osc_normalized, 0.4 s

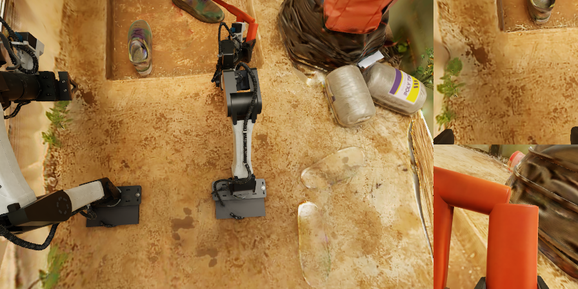R 585 -311 91, 76 -64 -12, -56 -74 38, 36. L 279 273 312, 48 -1 -88, -2 -100 0, 94. Camera -36 -118 853, 25 -4 -97, -6 -100 3

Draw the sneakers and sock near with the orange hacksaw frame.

[-0.180, 0.240, 0.006, -0.007, -0.010, -0.097, 1.00, 0.000, 0.000, 0.000, 0.000, 0.000, 0.000, -1.00]
